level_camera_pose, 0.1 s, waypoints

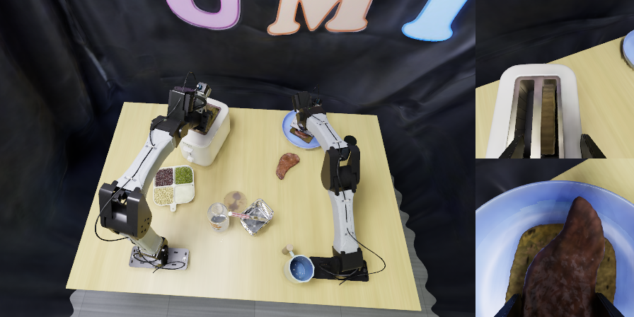R 310 963 655, 30 86 41, 83 -2 -55, 61. L -106 753 565, 32 65 69, 91 1 -42, 50. Camera 1002, 1 89 46, 100 -1 0
R578741414530586541583498445061 L474688391532565569591501458050

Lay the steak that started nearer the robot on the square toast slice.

R578741414529586542583498445079 L474688391532565569591500458050
